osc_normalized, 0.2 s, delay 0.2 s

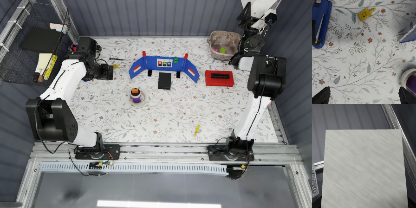R 554 -403 341, 80 -19 57, 0 -95 -31, 80. L 330 297 153, 42 -1 -91, -3 -100 0, 90. Camera -196 23 840, 47 2 -88, 1 -100 -1

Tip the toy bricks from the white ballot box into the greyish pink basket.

[-0.001, 0.002, 0.000, -0.014, 0.002, 0.004, 0.14, 0.000, 0.000, 0.000, 0.000, 0.000, 0.000, -1.00]
